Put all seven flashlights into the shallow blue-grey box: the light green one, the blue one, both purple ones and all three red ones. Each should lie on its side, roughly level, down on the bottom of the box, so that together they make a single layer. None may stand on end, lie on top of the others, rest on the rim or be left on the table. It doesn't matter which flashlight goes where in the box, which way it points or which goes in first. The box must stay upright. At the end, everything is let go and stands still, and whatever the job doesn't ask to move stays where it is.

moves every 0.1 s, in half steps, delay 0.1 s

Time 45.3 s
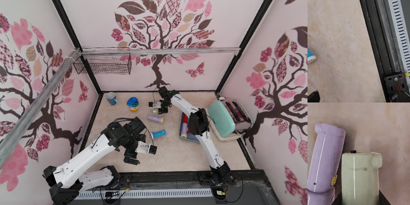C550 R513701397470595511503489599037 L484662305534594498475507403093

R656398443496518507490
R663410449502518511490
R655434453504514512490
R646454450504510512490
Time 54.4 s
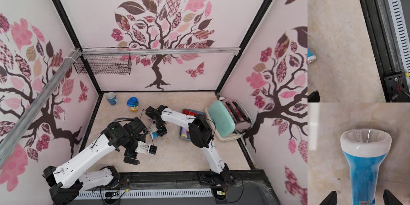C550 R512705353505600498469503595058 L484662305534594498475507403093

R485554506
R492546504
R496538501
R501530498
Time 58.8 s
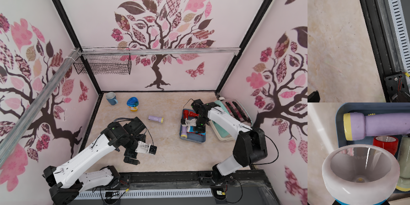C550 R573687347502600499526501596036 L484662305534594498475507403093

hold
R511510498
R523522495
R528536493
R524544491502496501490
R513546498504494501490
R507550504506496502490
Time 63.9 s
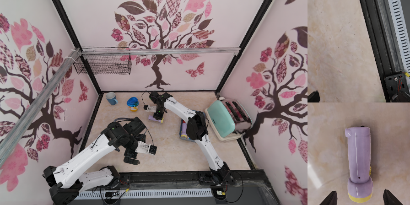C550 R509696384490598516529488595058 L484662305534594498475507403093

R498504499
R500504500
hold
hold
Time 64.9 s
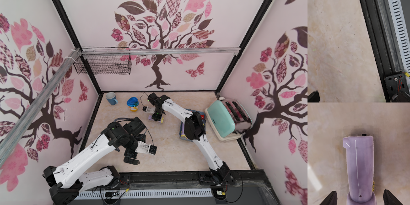C550 R506705385491598515529489595058 L484662305534594498475507403093

R482542515
R485518512505498504500
R488504511505498504500
R491498508505498504500
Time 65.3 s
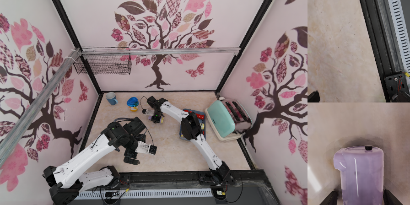C550 R505713387491599514529489595058 L484662305534594498475507403093

R494498504
R495500503
hold
R498500499500498500460
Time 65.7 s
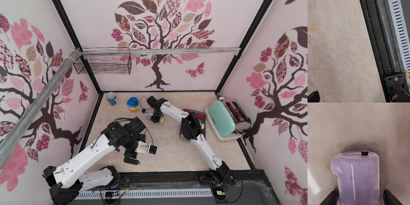C550 R504713388490598516529488595058 L484662305534594498475507403093

R501498498500498500460
R500496500500498500476
R500496500500498500478
R500476500500498500478
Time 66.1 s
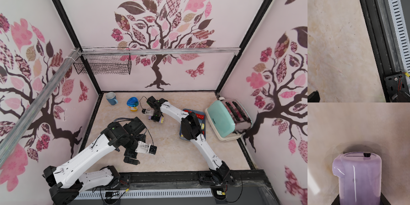C550 R504713388490598516529488595038 L484662305534594498475507403093

R500456500500498500478
R497416501505500504490
R497390501510500508490
R523384495506500506490
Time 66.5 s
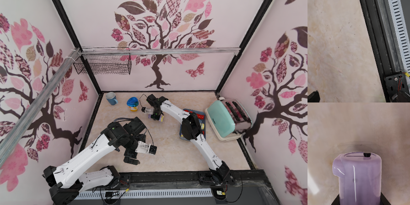C550 R504708388489598517529487595038 L484662305534594498475507403093

R545366492504500508490
R586362495503500509490
R623376497497500508490
R661414497494500506490
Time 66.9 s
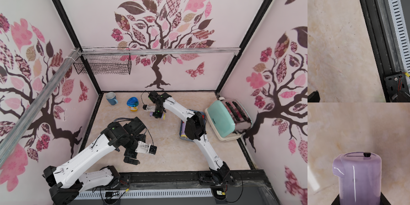C550 R510696386489598516527488595038 L484662305534594498475507403093

R670444503496500507490
R669468494494496506490
R657470496497494509490
R650466500500492513490
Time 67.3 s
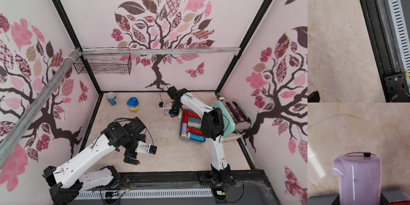C550 R540691384492599508531495595038 L484662305534594498475507403093

R651466498500490513490
R645466496501490511490
R635470493501490511490
R613472490501488509490
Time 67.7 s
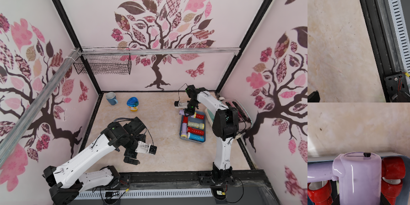C550 R566691385490599504531499595038 L484662305534594498475507403093

R596474484499488508490
R570472481499490508490
R553472482499492508490
R527472482499494508490
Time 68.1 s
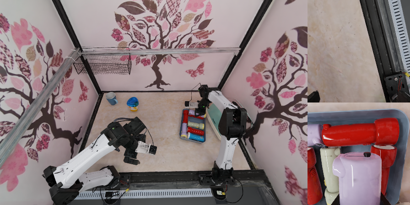C550 R583691385488599503529501596037 L484662305534594498475507403093

R510470484500494506490
R499470485502496507490
R498470489502498507490
R498470489502500507490
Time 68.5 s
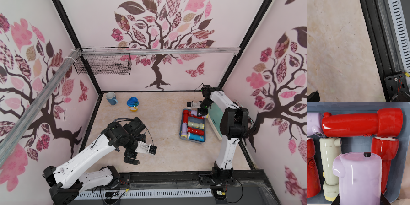C550 R585692384488599502526502596037 L484662305534594498475507403093

R498470489502502507490
R499472491503502505490
R499480496
R501492498
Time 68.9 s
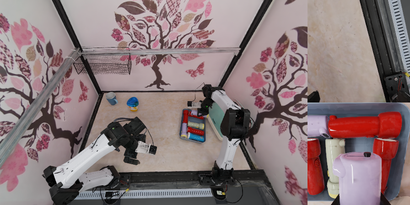C550 R585688383486599502526501597037 L484662305534594498475507403093

hold
hold
R501502503
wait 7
R497522501
R492542499
R490566499
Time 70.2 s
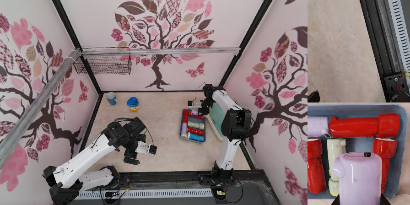C550 R585688383485599503526501596037 L484662305534594498475507403093

R491582497
R492584504
R493584508
R492582510
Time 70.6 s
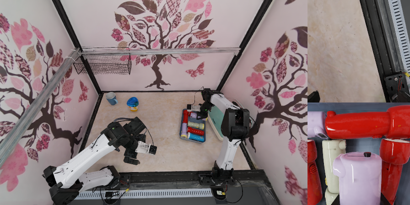C550 R585697382485599502527502596037 L484662305534594498475507403093

R494582506
R492576504
R493570502
R493560502
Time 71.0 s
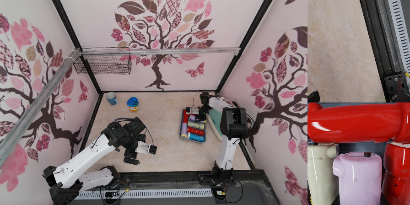C550 R585706382485599503527501596037 L484662305534594498475507403093

R494556500
R495544496
R496536492
R495530490
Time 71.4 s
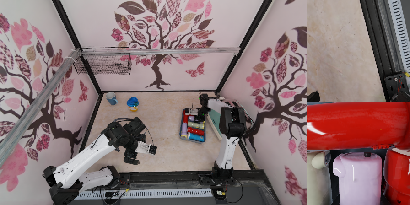C550 R585710384485599505527499596037 L484662305534594498475507403093

R496528488494498498490
R496528488494498498514
R496528488494498498506
R496524488494498498500
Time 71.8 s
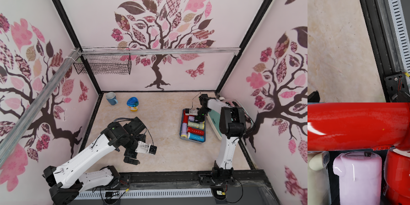C550 R584711384484599505527499596042 L484662305534594498475507403093

R498518493
R499490496
R499464496
R499422496
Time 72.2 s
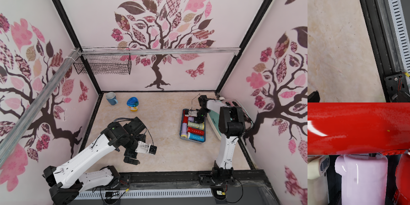C550 R584714383485599503526501596043 L484662305534594498475507403093

R500384500
R501354496
R505340485
R510340465
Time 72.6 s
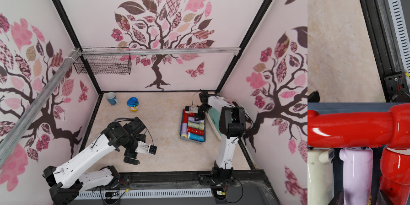C550 R584702384485599503526501596043 L484662305534594498475507403093

R513348449
R517368443496500499540
R518384441496500499540
R518406447498500499533
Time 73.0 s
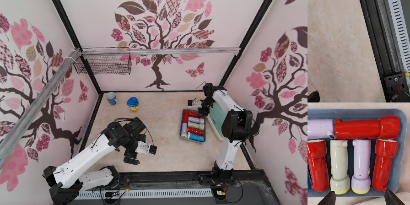C550 R584683381485599503526501597072 L484662305534594498475507403093

R520422454500500500512
R517440468500500500506
R513454479
R511460487
